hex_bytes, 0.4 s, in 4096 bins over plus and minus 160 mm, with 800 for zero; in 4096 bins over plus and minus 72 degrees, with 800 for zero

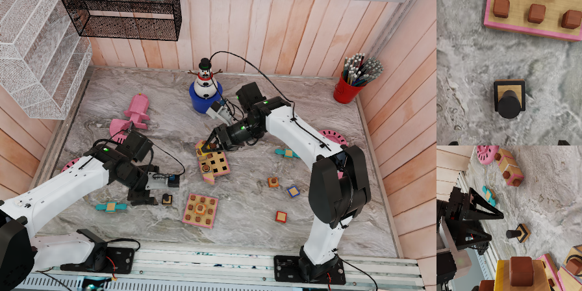R -13 681 384, -81 55 -19, 45 79 42, 42. L -172 775 283, 34 94 0, -3 1 -100, 65. Camera 853, 2 86 50, 100 -2 0

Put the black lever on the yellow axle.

800800800800800800AC48067FE9FE8058038054A3
